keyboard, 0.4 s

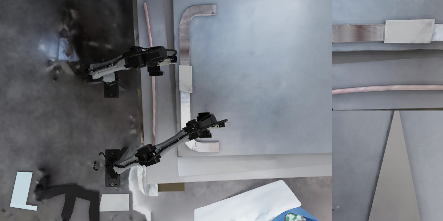R 294 1920 -74, 47 88 4, 8 0 -100, 92. L 37 1692 231, 48 88 3, 2 2 -100, 93. Camera 2000, 3 100 0, 100 -3 0

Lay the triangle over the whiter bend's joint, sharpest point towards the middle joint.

L> x1
